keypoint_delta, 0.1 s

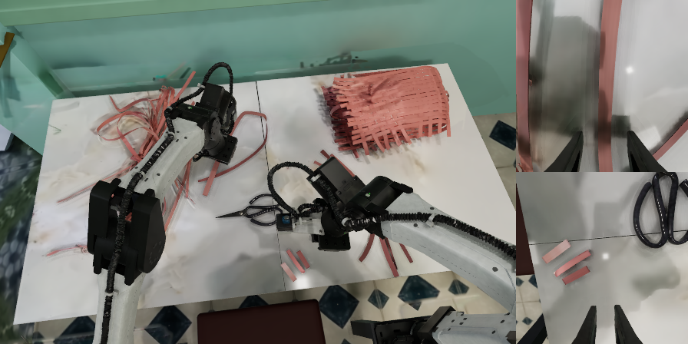R 122 694 156, -29 96 -3, -3 2 100, 18. L -99 749 385, 9 97 22, 94 0 -35, 42. Camera 763, 0 92 40, 100 0 0

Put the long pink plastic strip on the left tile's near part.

R498490504491498507490497498 L500500500496500502504500498
